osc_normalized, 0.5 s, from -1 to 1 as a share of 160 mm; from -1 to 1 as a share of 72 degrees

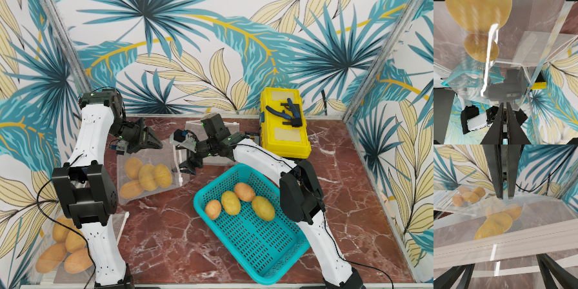R 403 183 152, -4 89 -45, 100 6 2, 89. L 398 231 229, 10 -69 -72, 99 5 9, 3. Camera -118 68 875, 63 -3 -78, -1 -100 3

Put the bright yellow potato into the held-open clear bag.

[-0.041, -0.256, 0.275, -0.005, 0.008, 0.002, -1.00, -0.001, 0.000, 0.000, 0.000, 0.001, -0.001, 1.00]
